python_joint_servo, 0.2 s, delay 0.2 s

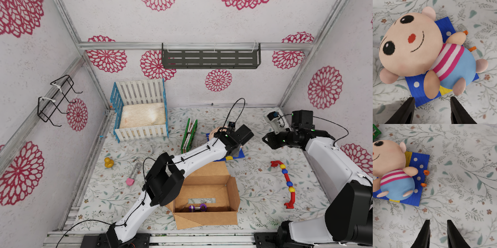R joints -9 87 66 -36 -18 -24, 383 -311 160, 56 23 -79, 36 -93 -2, 24. L joints -55 137 123 -50 -21 -36, 374 -131 104, 54 -15 -83, -26 -97 0, 46. Camera -57 52 803, 64 1 -77, -1 -100 -1
right.servo_j([-0.162, 1.516, 1.144, -0.630, -0.320, -0.422])
right.gripper.move(0.024)
left.servo_j([-0.959, 2.384, 2.149, -0.864, -0.362, -0.620])
left.gripper.move(0.046)

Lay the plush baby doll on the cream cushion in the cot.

right.servo_j([-0.166, 1.517, 1.148, -0.607, -0.314, -0.421])
left.servo_j([-0.965, 2.388, 2.162, -0.888, -0.374, -0.626])
